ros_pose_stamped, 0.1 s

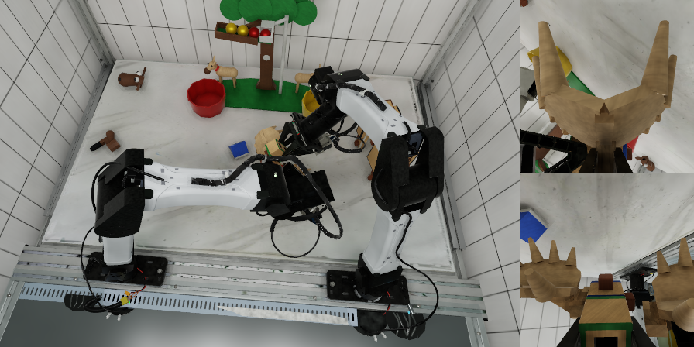R 293 -72 166, -26 65 -71, -93 -37 0, 31. L 225 -78 158, 72 -5 -69, -51 64 -58, 13. Camera -147 -41 847, 48 3 -88, 7 -100 1
right_pose: {position: {x: 0.2927, y: -0.0716, z: 0.1665}, orientation: {x: -0.767, y: 0.518, z: 0.312, w: 0.214}}
right_gripper: {position: 0.0312}
left_pose: {position: {x: 0.2251, y: -0.0776, z: 0.1583}, orientation: {x: -0.381, y: 0.837, z: -0.188, w: 0.345}}
left_gripper: {position: 0.0130}

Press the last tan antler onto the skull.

right_pose: {position: {x: 0.2927, y: -0.0716, z: 0.1665}, orientation: {x: -0.767, y: 0.519, z: 0.311, w: 0.214}}
right_gripper: {position: 0.0000}
left_pose: {position: {x: 0.2253, y: -0.0770, z: 0.1430}, orientation: {x: -0.371, y: 0.845, z: -0.168, w: 0.346}}
left_gripper: {position: 0.0000}
